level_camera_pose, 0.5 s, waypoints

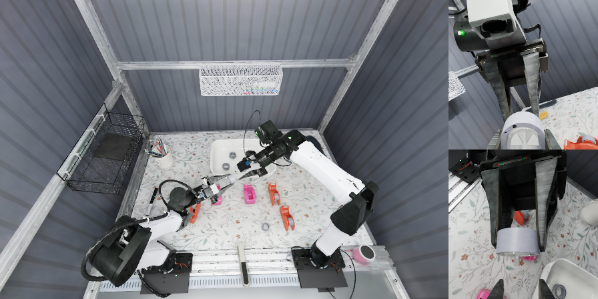R 53 605 373, -73 67 -15, -45 -30 84, 30. L 8 609 349, 91 -26 32, 41 52 -75, 35. Camera 886, -1 77 63, 100 1 0
R513651343427567485455470584030 L502652337591474532541552425035

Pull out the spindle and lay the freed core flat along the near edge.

R513651343427567484455471584028 L502652337591474532541552425000
